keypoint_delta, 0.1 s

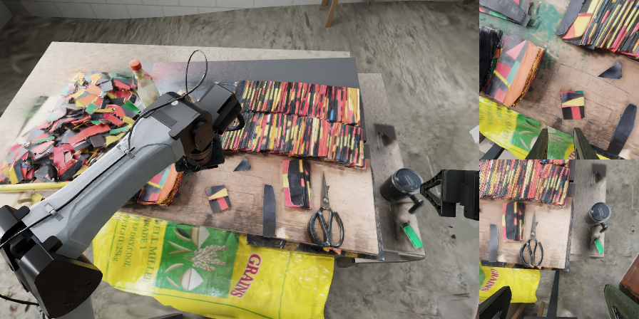R 360 386 159, 1 88 47, 100 2 -5, 92. L -96 518 291, -12 95 30, 97 5 24, 27. Camera 700, 0 87 50, 100 0 0

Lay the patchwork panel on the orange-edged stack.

R500500500 L500500500496500498505500501
